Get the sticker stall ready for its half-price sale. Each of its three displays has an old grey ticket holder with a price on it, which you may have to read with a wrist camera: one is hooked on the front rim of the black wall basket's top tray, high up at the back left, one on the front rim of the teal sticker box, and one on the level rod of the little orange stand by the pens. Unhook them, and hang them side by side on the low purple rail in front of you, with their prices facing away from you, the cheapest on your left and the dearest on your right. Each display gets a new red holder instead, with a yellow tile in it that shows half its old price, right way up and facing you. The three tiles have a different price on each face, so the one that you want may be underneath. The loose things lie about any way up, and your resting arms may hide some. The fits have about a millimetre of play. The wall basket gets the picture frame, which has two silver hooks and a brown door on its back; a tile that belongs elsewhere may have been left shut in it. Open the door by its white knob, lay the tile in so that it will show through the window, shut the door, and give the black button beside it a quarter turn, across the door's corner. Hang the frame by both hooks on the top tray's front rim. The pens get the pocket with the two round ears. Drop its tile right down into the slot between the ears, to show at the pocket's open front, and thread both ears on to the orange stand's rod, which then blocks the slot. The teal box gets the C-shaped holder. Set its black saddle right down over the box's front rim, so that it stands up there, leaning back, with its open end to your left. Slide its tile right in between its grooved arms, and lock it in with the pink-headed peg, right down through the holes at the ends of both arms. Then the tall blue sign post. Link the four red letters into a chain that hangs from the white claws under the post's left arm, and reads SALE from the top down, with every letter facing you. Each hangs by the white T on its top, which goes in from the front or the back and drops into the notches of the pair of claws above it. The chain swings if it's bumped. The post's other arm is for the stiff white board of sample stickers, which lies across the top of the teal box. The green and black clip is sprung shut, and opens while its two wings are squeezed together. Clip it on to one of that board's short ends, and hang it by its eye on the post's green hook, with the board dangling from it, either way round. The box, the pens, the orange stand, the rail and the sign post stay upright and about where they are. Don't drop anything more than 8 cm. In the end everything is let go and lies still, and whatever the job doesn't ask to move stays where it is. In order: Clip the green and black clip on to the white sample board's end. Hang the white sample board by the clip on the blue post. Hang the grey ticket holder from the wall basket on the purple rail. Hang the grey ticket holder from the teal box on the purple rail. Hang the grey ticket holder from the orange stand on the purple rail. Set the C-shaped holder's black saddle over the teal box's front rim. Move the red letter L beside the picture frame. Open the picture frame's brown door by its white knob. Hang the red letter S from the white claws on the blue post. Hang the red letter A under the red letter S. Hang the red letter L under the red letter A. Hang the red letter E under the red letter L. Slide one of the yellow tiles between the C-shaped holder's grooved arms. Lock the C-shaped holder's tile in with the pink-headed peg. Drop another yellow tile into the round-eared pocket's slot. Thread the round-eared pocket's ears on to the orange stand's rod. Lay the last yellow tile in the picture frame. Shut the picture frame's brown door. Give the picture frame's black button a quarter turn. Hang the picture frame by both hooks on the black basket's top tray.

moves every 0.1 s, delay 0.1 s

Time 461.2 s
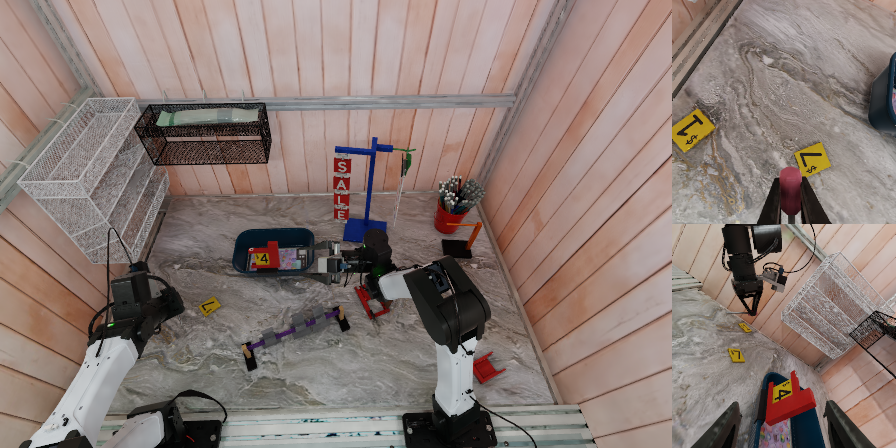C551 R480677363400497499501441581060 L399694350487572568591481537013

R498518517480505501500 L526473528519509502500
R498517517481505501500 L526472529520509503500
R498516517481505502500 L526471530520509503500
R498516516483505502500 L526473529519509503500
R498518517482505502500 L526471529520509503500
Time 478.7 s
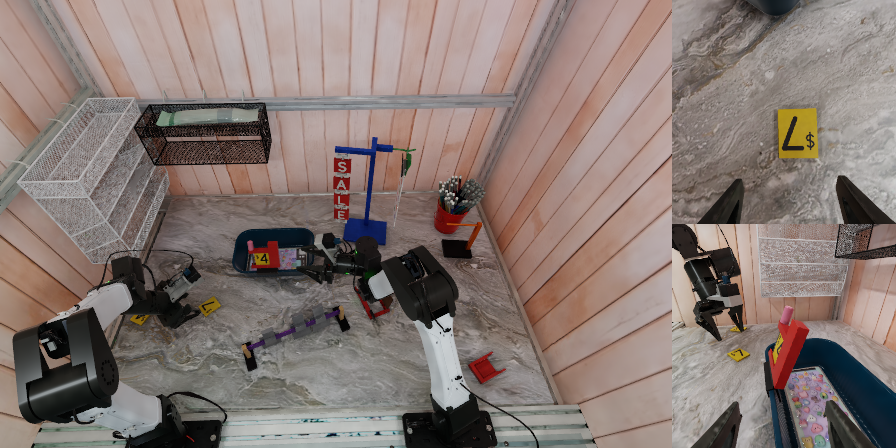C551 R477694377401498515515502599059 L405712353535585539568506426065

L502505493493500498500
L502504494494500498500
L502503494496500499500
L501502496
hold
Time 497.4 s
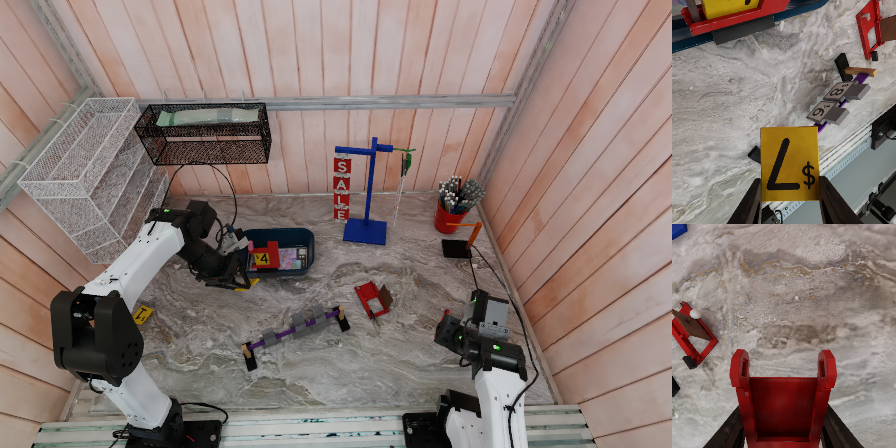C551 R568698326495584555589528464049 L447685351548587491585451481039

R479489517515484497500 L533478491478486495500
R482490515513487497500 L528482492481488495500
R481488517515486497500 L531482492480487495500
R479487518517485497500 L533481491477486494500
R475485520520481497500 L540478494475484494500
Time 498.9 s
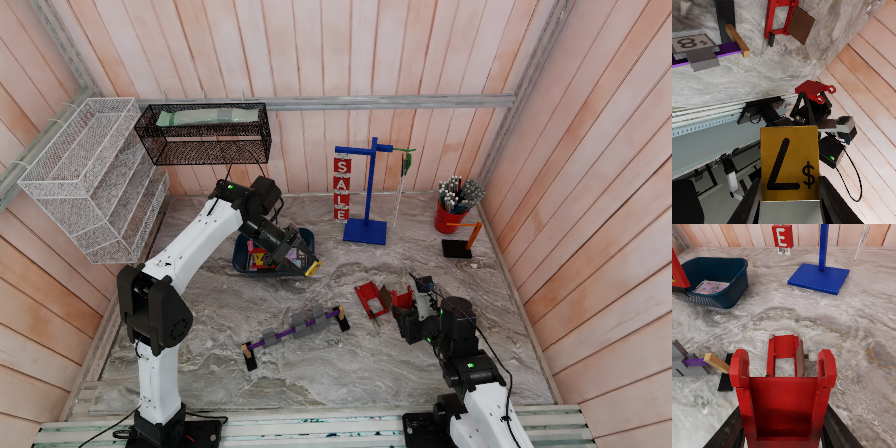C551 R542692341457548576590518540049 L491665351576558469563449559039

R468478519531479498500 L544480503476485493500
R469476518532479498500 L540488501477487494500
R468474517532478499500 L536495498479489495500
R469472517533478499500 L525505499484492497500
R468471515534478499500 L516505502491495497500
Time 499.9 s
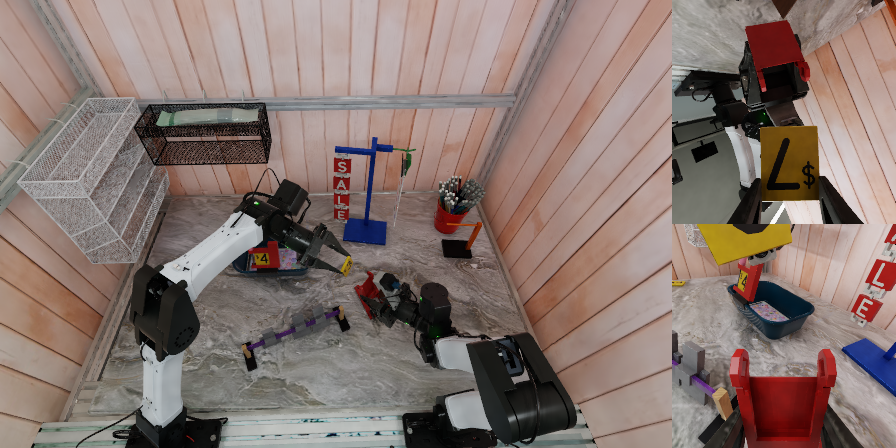C551 R522694354423520561560489579049 L508665352585544470546466582039

R481470503523487503500 L502504499
R485477502518490502500 L502502498
R488485501514492501500 L502502498
R490489502512493500500 L502502498
R491491502511494500500 L501500498
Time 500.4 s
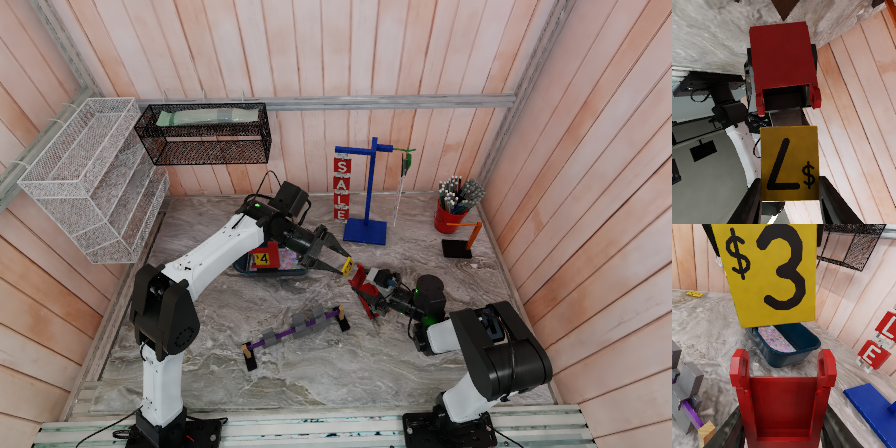C551 R516689357416508553550476583049 L509666352585543470546466582039

R491492502510494500500 L501501498
R492493500508495500500
R494492499507497501500
R496492497506498501500
R497493497506498501500
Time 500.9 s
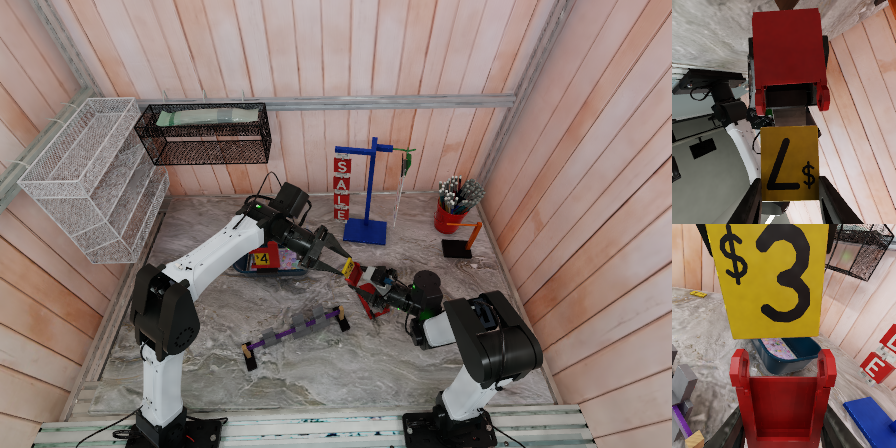C551 R514689359413506550546472584049 L509667352585542469546467583039

R498494497505498501500
R498494497505498501500
R498495497504499500500
R498497498
R499499498
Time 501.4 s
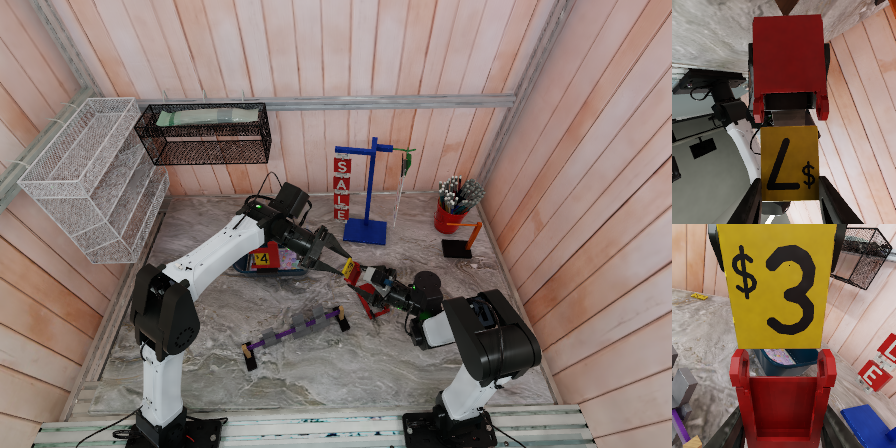C551 R513687359413504548545468584049 L509667352585542469546467583039

hold
hold
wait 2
L501501501
L501501502501500499500
L501503501
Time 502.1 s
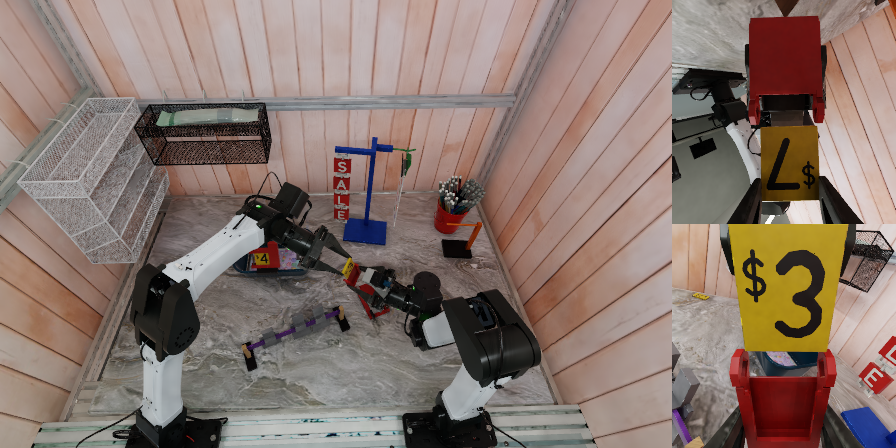C551 R513687358412504548545468584049 L509667352585542469546467583039

L501504501
L501505501
R500498501 L502505502
R500497501 L502506502
R500497501 L502508503
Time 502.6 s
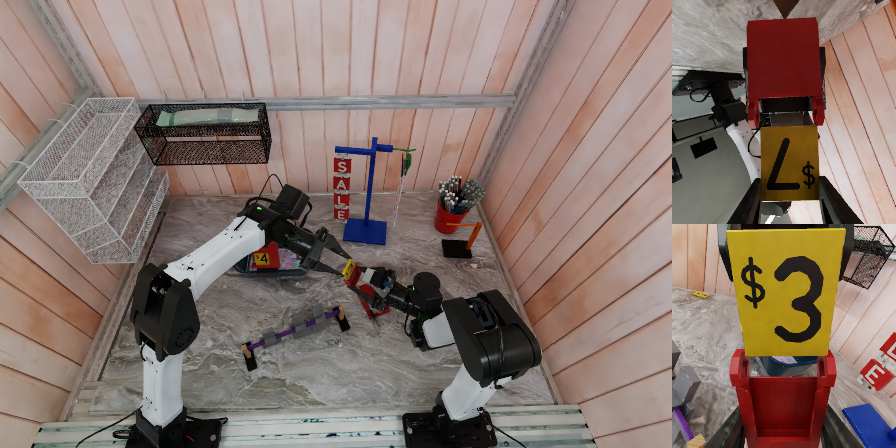C551 R513688358413505549545469584049 L509668352586541469546466582039

R500497500 L502510503
R500496500 L502512504
R500496500 L502511504
R500496500 L501511504500498503500
R500497500 L501512504499498503500
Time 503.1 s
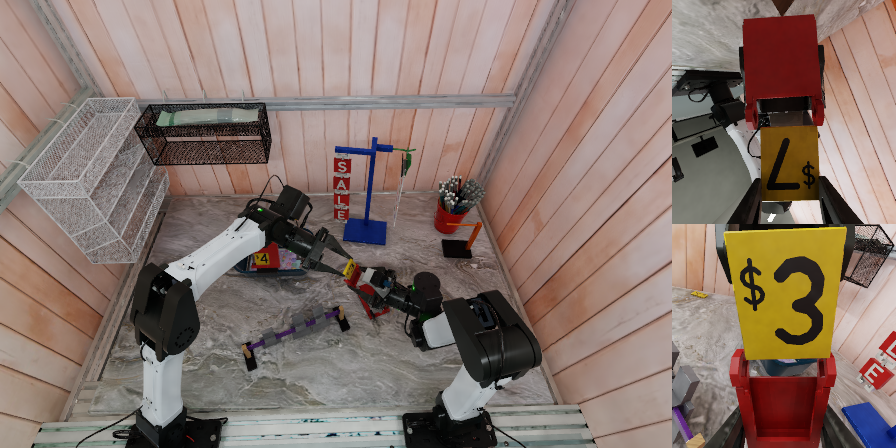C551 R513688358413505549545469584049 L510668352587539469546464582039

R499497500 L501512503499498503500
R499497500 L500512503499498504500
R499497500 L500512503499498504500
R499496499 L500511503499498504500
R499497500 L500511503500498504500
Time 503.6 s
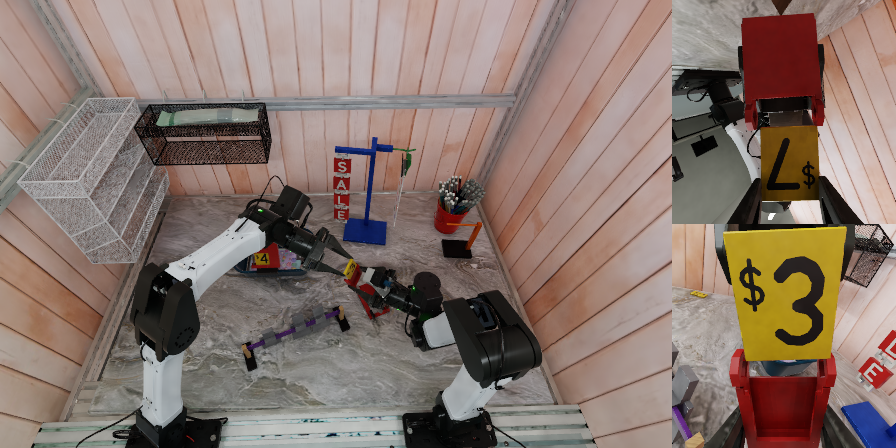C551 R514688358413505549546469583049 L510668352587538469545464582039

R499497500 L500511503500498504500
R499497499 L500510502500499503500
R498496499 L499509502499499503500
R498496499 L499508502499499503500
R498496499 L499509502499499503500
R498496499 L499507502499499503500
R498496499 L499506502499499503500
R498496499 L497502501499498503500
R499496500 L496498500499498503500
R499496500 L495494499499498503500
R498496499 L494491499499498503500
R499496500 L493489498500498503500
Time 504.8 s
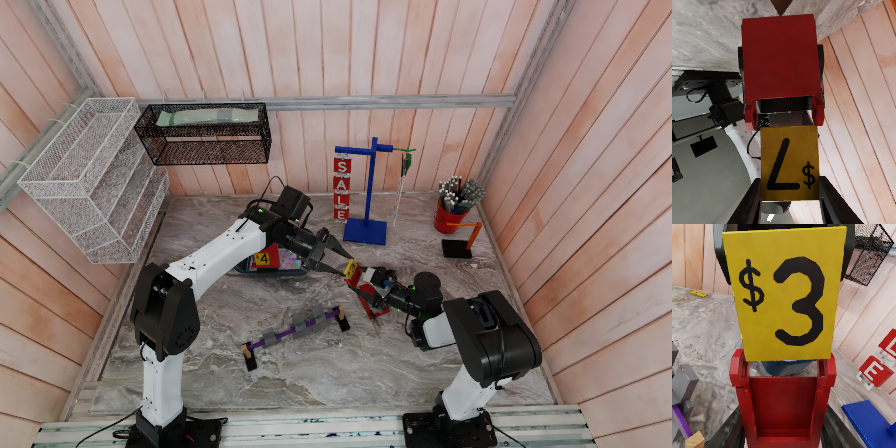C551 R514688358413505549546469584049 L510668352587539469545465582039

R499497500 L493487498500498503500
R499498500 L494490499500498502500
L494492500
L495493501
L495494501
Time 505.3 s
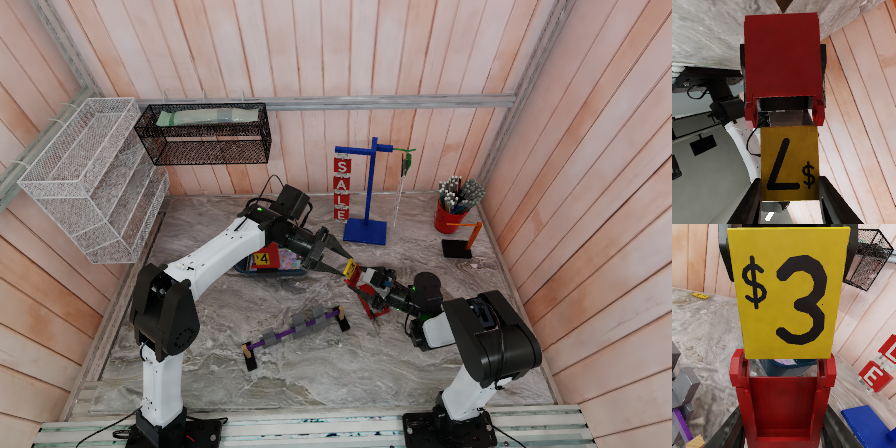C551 R513687358413504548545468583049 L510667352587539469545466582039

L495494501
L495494501
L495494501
L495494501
L495494501
L495494501
L494496499501498504500
L494499498500498506500
L494500498500498506500
L497499498501498506500
R502500502 L499499498502498505500
R502500502 L499499499502499504500
R501500502 L499499499501499504500
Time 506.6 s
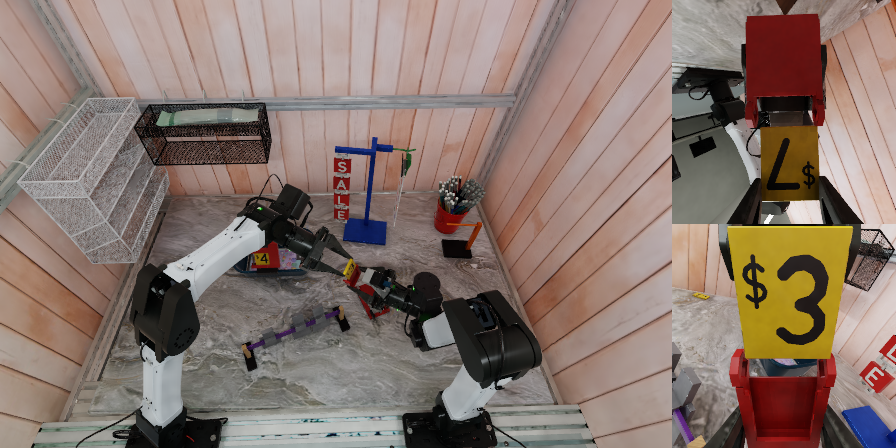C551 R513687358413504548545468584049 L510667351586541469545467583039

L499499498501499503500
L499499498501499503500
L498499498
L498499498
L498499498
L498499498
L497500499
L496500499499499502500
L496500499
L496500499
L496500499
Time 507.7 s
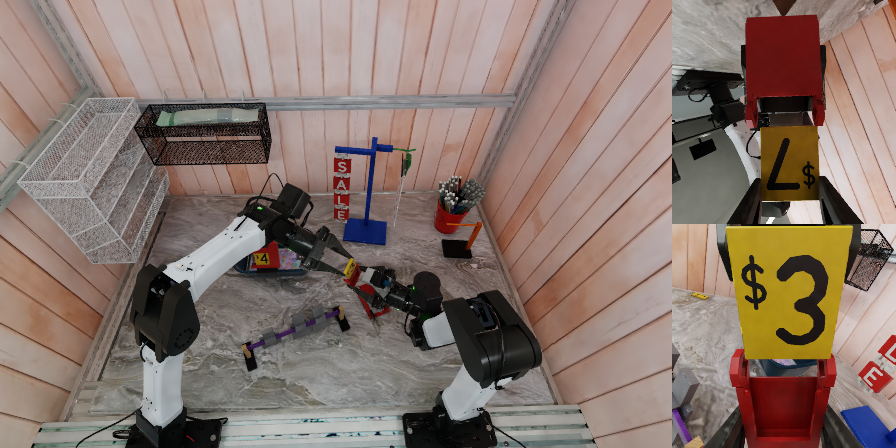C551 R513687358413504549545468583049 L510667352586542470545466582039

L496500499
L496500499
L496500499
L496500499
L496500499
L496501499
L496502499
L496503500
L496505500499500501500
L497507501
L497509501
L497511502
L498513502498500502500
L498514502497500502500
L498516503497500502500
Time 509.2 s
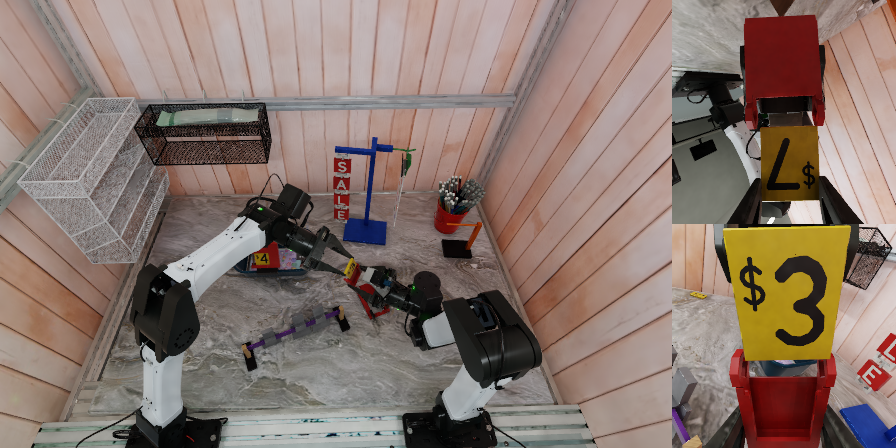C551 R513687359413504549545468583049 L510667352586541470545465582039

L498517502497500503500
L498516502497499503500
R499499498 L497515502497499503500
R499498498 L497515502497499503500
R499497498 L497514501497499503500
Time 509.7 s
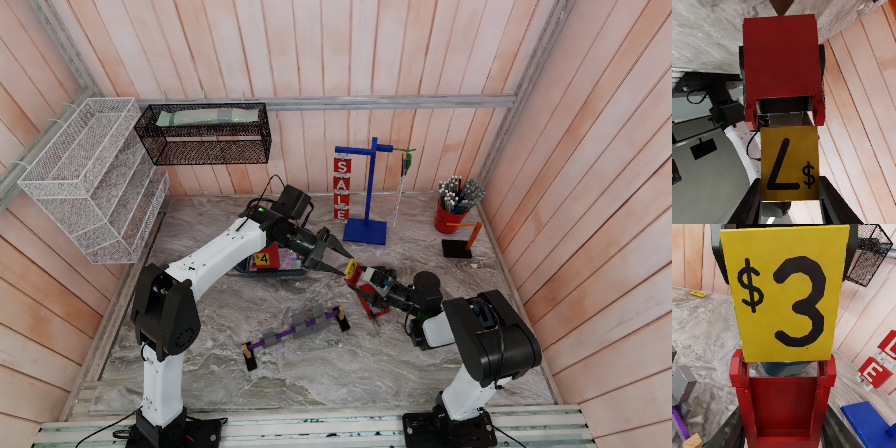C551 R514688359413505550546469583049 L511668352586540470545465582039

R499497498 L497513501497499504500
R499497498 L497513501497499504500
R499497498 L497513501498499504500
R499497498 L497513502498499504500
R499497498 L497511501498499504500
R499497498 L497510501498499504500
R499497498 L497506500498499504500
R499497498 L496502498498499503500
R499497498 L496498497498499503500
R499498498 L496494496498500503500
R499498498 L496493496499500503500
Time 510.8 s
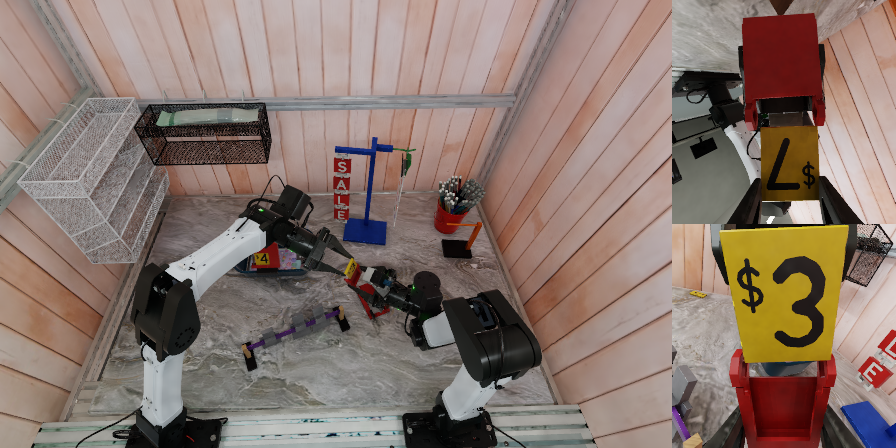C551 R513688359413505549545469583049 L510668352586540469545465582039

L496492496499499503500
L496497497
R500503500 L497499498
R500503500 L497499498
R500503500 L497499498
R500503500 L497499498
R500503500 L497499498
R500503500 L497499498
R500503500 L497499498
R501503500 L497499498
R501503500 L497499498
R501502500 L496499499500499503500
R501502500 L495499499501498503500
R501502500 L495499499501498503500
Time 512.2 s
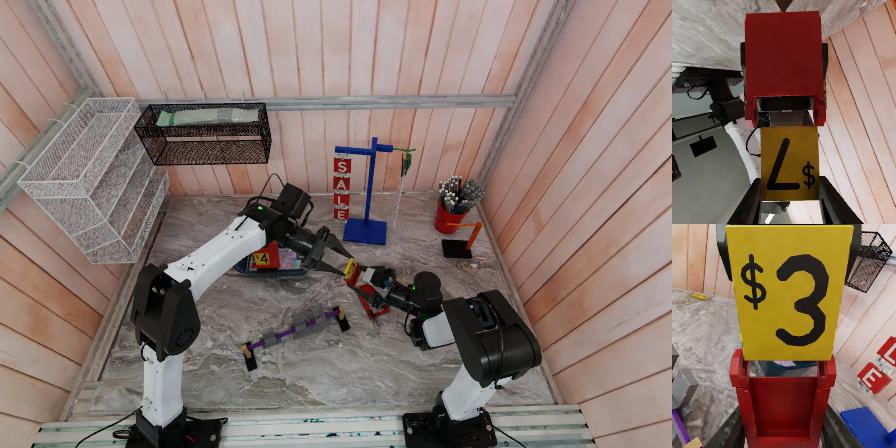C551 R513687358413504548545468583049 L510667352586540469546466582039

L495499499501499503500
L495498499501499503500
L495498499501499502500
L495498500501499502500
L496498500501499502500
L496498500501499502500
L495498500501499502500
L495499500
L496500501
L496501501
L496503501
L496505502
L496507502
L497509503
L497510504
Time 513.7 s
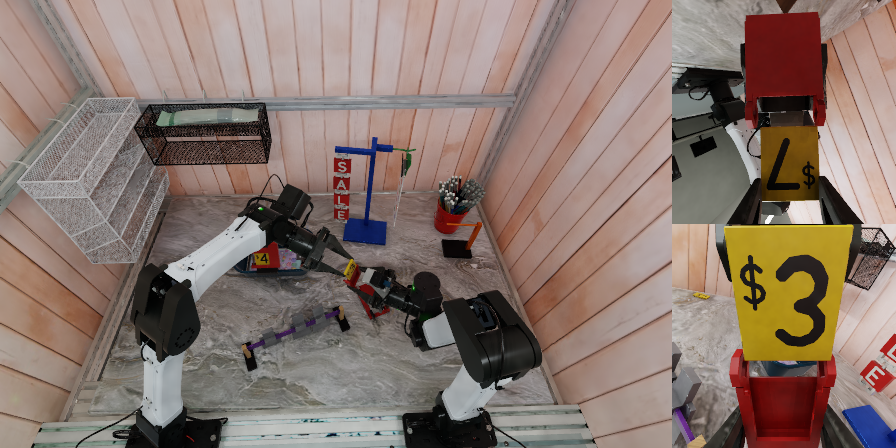C551 R513688358413505548545469584049 L510667351586541469546467582039

R501498501 L498512504
R500498501 L498514505
R500498500 L498513504499498502500
R499497500 L497512504499498503500
R499497500 L497512503498498503500
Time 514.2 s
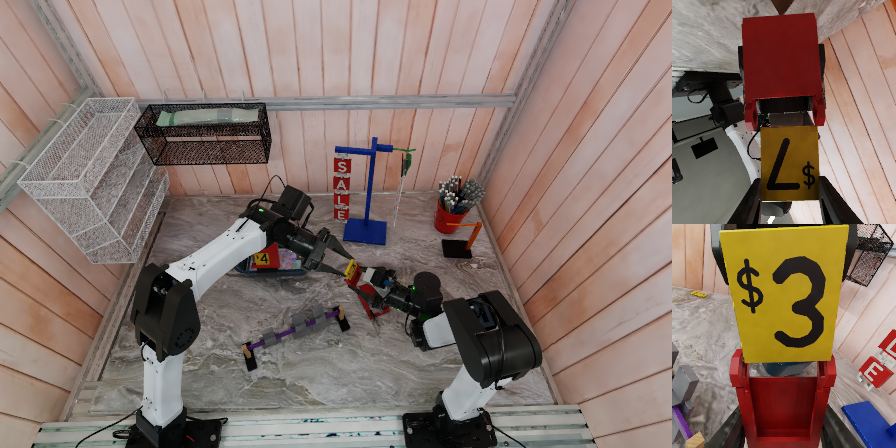C551 R514688358413506550546470584049 L511668352586540469545464582039

R498496499 L496511503498498504500
R498496499 L496511503498498504500
R498496499 L496511503498498504500
R498496500 L496511503498498504500
R498496500 L496511503498498504500
R498496500 L496509502498498504500
R498496500 L495508502498498504500
R498496500 L495504501498498503500
R498496500 L494500499497498503500
R498497500 L494496498497498503500
R498497500 L494494497497498503500
L494494497497498503500
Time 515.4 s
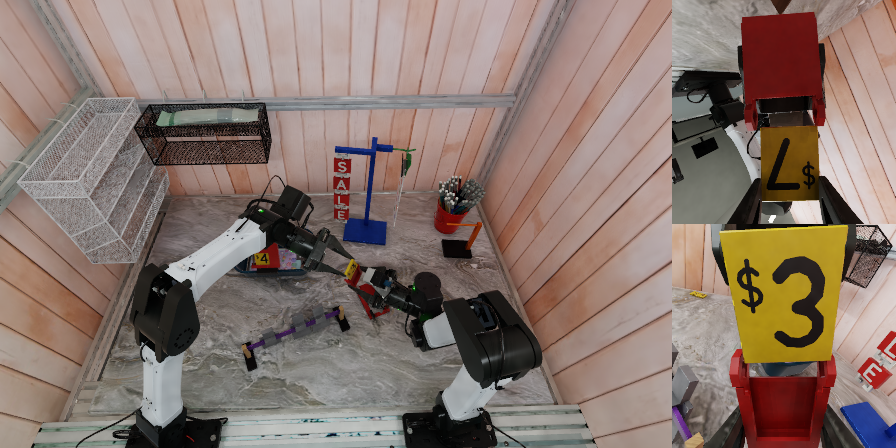C551 R514687358413504549545468583049 L511667352587539469545464582039

L494494498497498503500
L495496499498499503500
R501502501 L496498500498499503500
R501504501 L496499500498499503500
R502505501497501500500 L496501500498499503500
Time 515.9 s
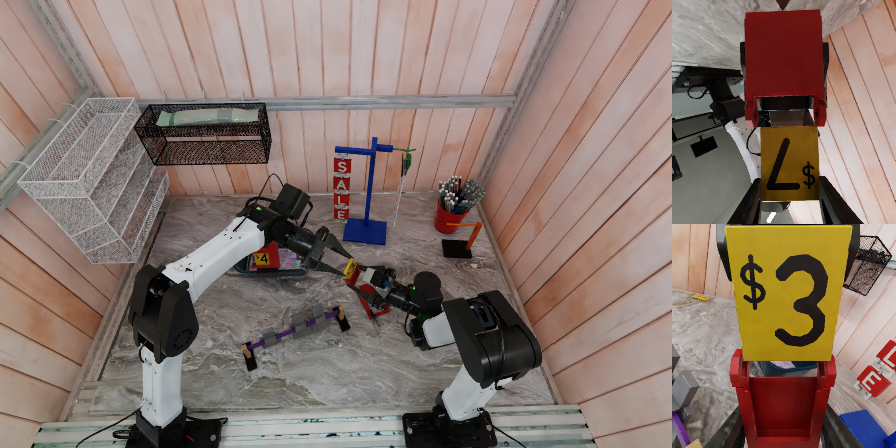C551 R513686358412503548544467583049 L510666351586540469545465582039

R502506501497501500500 L496502500499499502500
R502506501497501500500 L497502501
R502505502497502500500 L497502501
R502505501497501500500 L497502501
R502505501497501500500 L497502501
R502505501497501500500 L497502501
R502505501497501500500 L497502500
R502505501497501500500 L497501499500498503500
R502505501 L497501498501498504500
R503509501495502499500 L499495497
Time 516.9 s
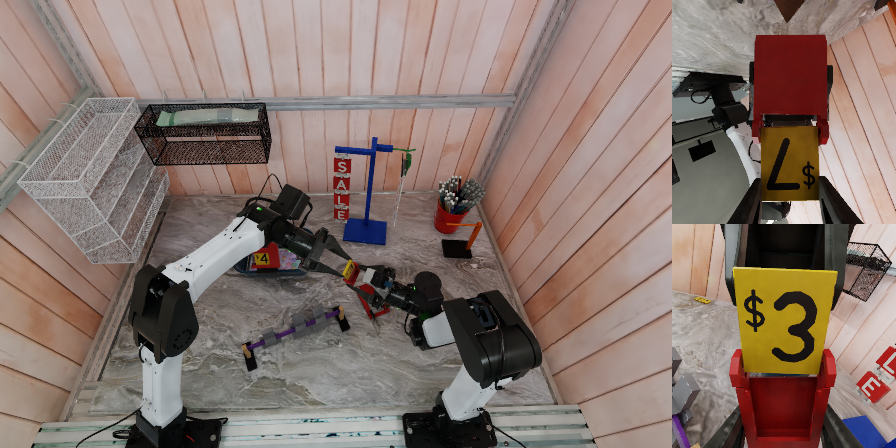C551 R512684358411501546543465583049 L509668352585544471545468583039

R503511502494503499500 L499489496
R502511502494503499500 L499488496500501497500
R502509502495502499500 L500487495500501496500
R503508502496502499500 L500487495499501496500
R502508502497502499500 L500486495499502496500
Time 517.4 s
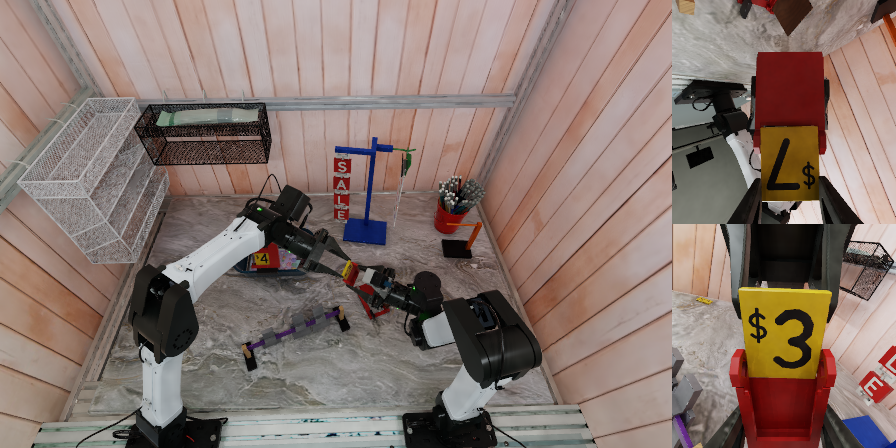C551 R512685357411502546543466584049 L509670352584547473545468583039

R501506501497502499500 L500485494499502496500
R501506501498502499500 L500486494500502496500
R502506501498502499500 L501486495500502495500
R502505501 L501485495500502495500
R502505501 L501486495500502496500
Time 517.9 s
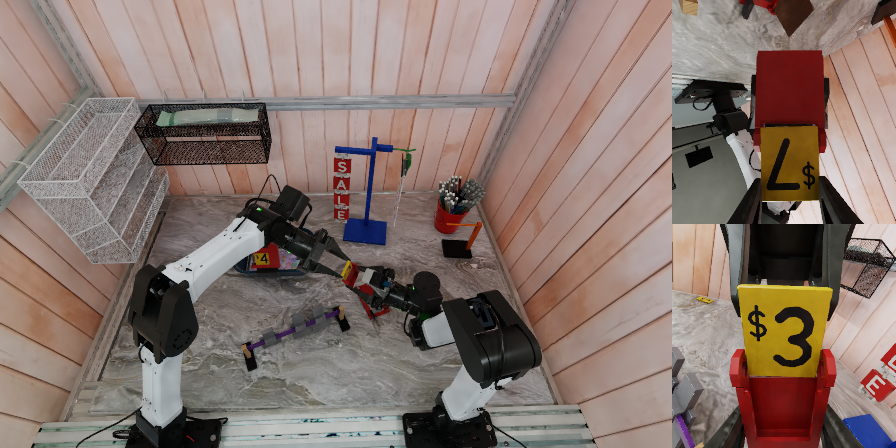C551 R512686357411502546543467584049 L508670352584547473545468584039

R502504501 L501490497500501497500
R501503500 L501494498
R501502500 L501497499
hold
L501500502
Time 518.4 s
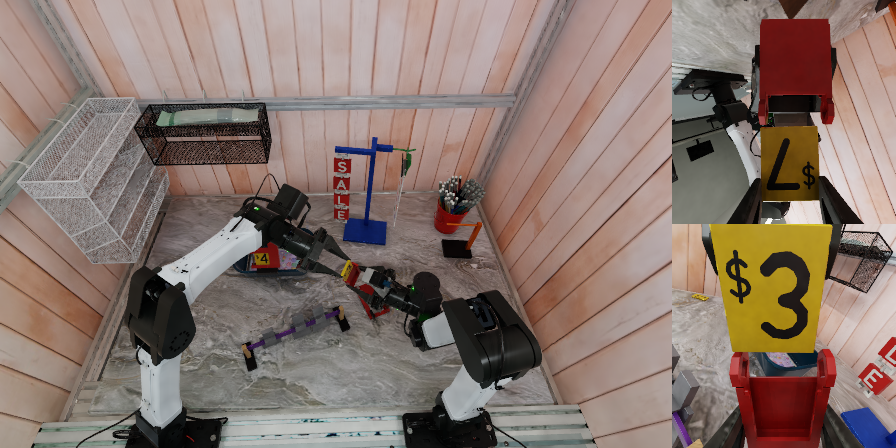C551 R513687358413504549546468583049 L508667350585544470545469584039

R497500496500497500500 L502501504503500499500
R496500495500496500500 L502502505504500500500
R497500495500496500500 L502501505504500500500
R497500496500497500500 L502501505503500500500
R497499497 L502501504503500500500
R498499498 L502502504503500500500
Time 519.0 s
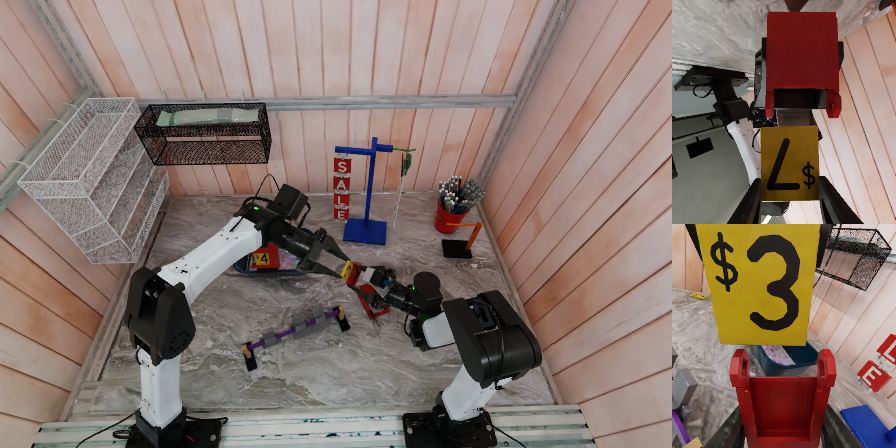C551 R513687358413504549545468583049 L508666350585543470545470584039

L501503504
L501503503
L501503502
L500504501
L500505501
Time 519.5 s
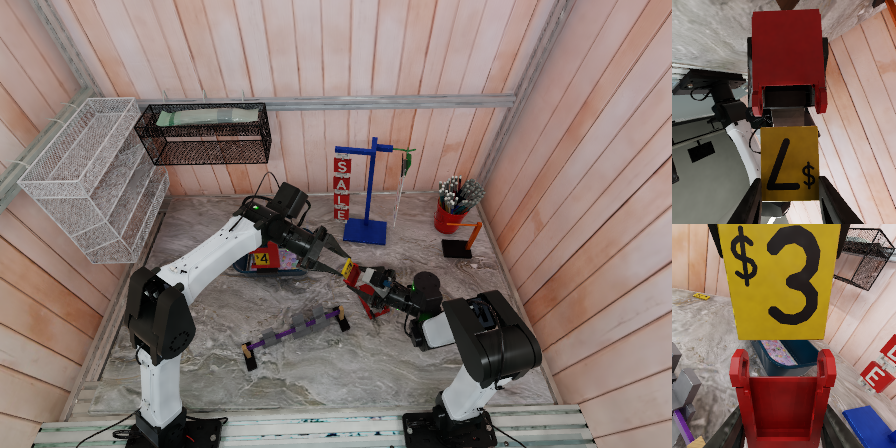C551 R513687358412504548545469584049 L509666351585544471545467583039

L500505501
L501502501500500500500
L501500501500500499500
L501498500
L500496499
L500497498
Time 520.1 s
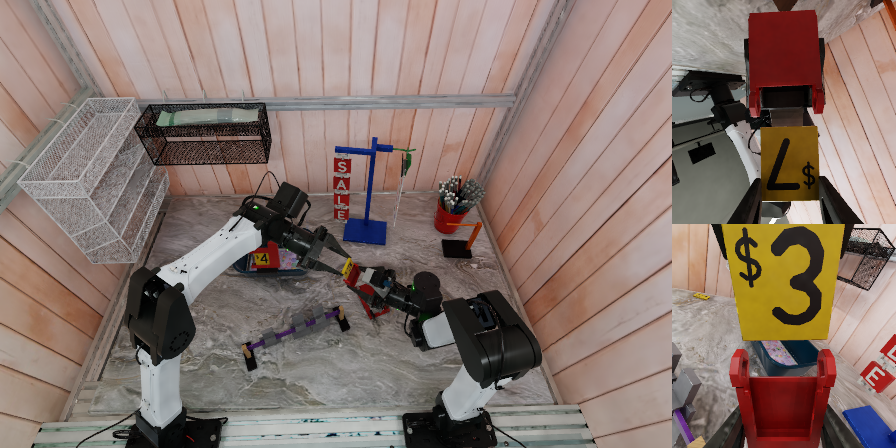C551 R513687358412504548545469584049 L509665351585544472545466583039

L500499499
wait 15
L499500499499501499500
L499501499498501499500
L499502499
L499504500497501500500
L500506502
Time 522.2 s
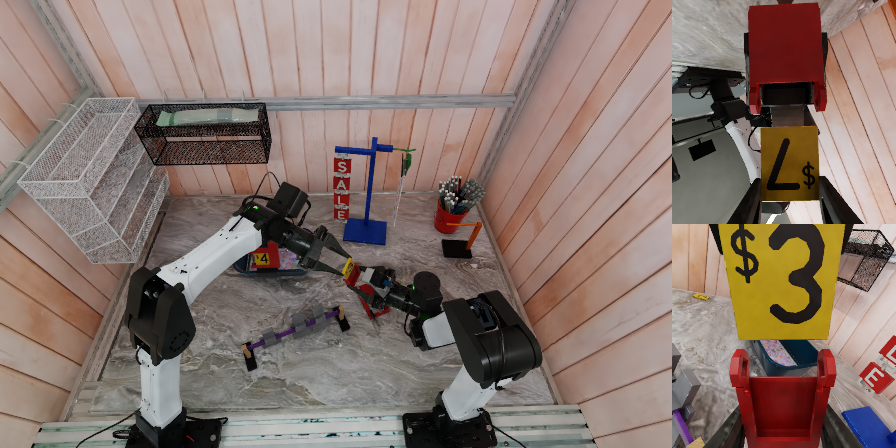C551 R513687358412504548545468584049 L509665350586542471545466583039

L501506504
L502507504
L502506504
L501504504
L501502504
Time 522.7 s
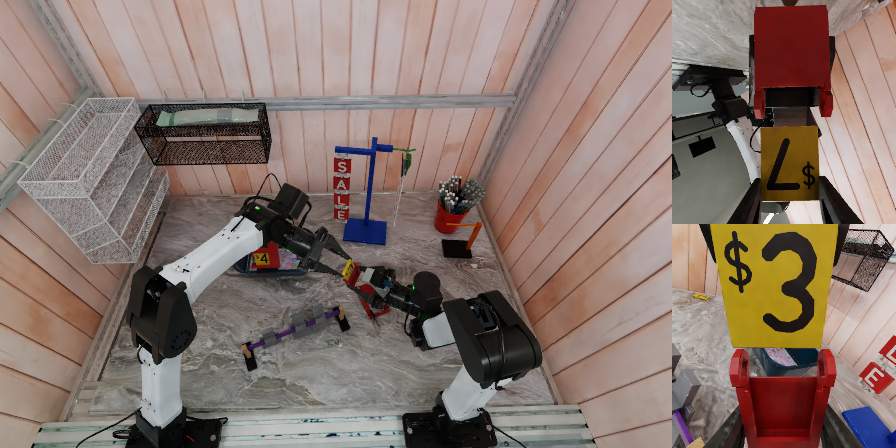C551 R513687358412504548545468584049 L509666350586542469545468583039

L501503504
L501502504
L501503503
L501502501
hold
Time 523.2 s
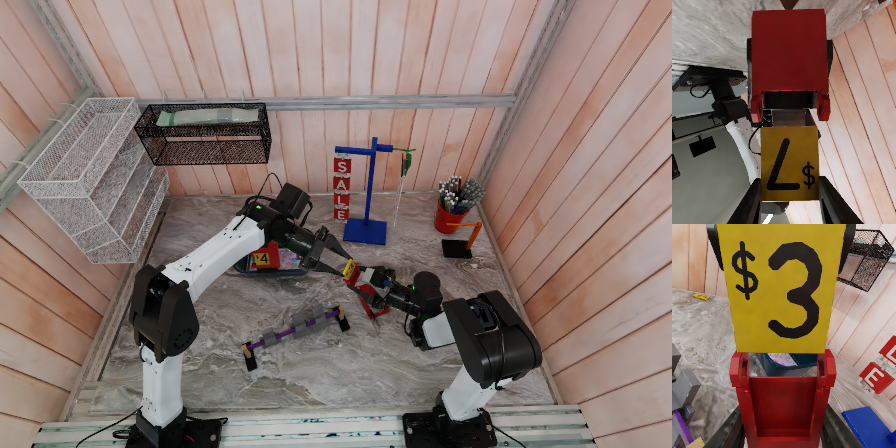C551 R513687358412504548545468584049 L510666351585542469546468583039

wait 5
L500501502
L500502503
L500504503
L500504502
L500505502
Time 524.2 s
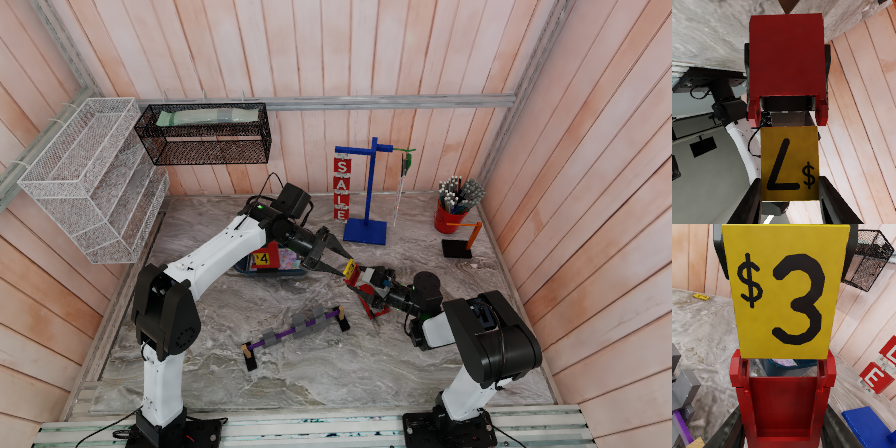C551 R513687358412504548545468584049 L510667351585542469546468583039

L500505502
L500508503
L501509503
L502511503
L502512504
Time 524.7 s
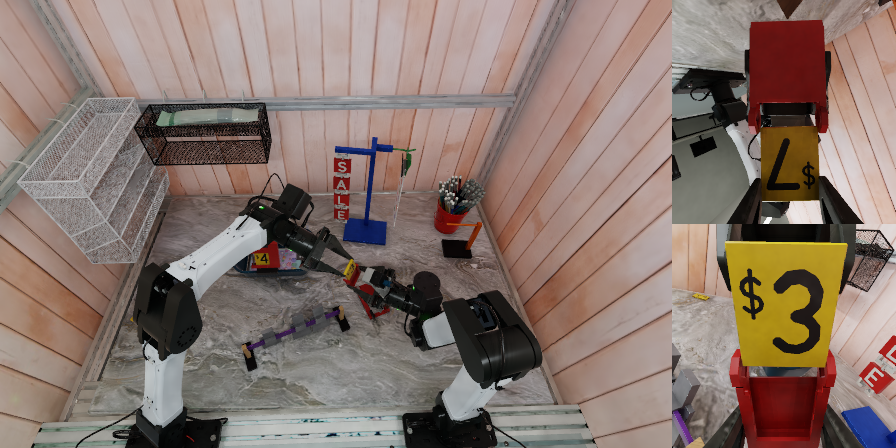C551 R513687358413504548545468584049 L510668352585542468546468583039

L501511503
L501510502
L500508501
L500507501
L500506501
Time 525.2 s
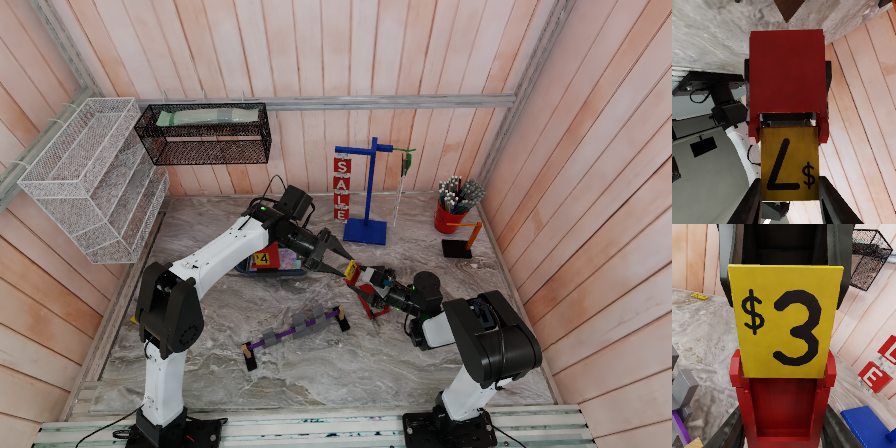C551 R513687358413504549545468583049 L511669352585542468546468583039

L500506501
L499505501
L499503500
L499502500
hold
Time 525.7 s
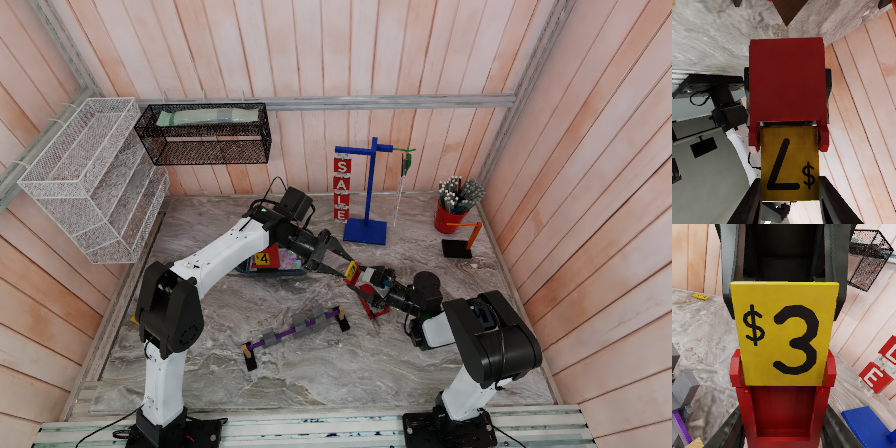C551 R513687358413504548545468584049 L511671352585541469546468583039

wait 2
L498501501500499501500
L498502502
L498502502
L498501502
L498501502
